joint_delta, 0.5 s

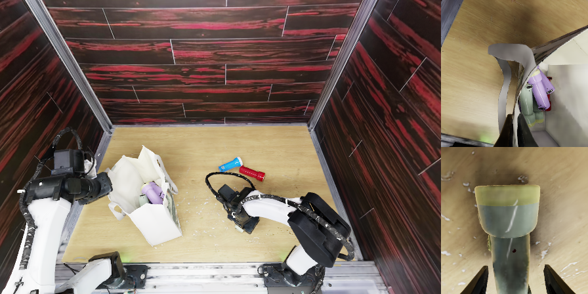R joints 46 90 46 -46 8 84, 181 -149 29, 10 -10 -99, -62 -78 2, 60. L joints 9 59 65 -68 7 -17, 233 324 234, 48 -3 -88, 36 -90 23, 4. Camera -119 -59 886, 63 0 -78, -1 -100 -1

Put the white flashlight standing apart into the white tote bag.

R494512480545496489501 L500500500500500500496
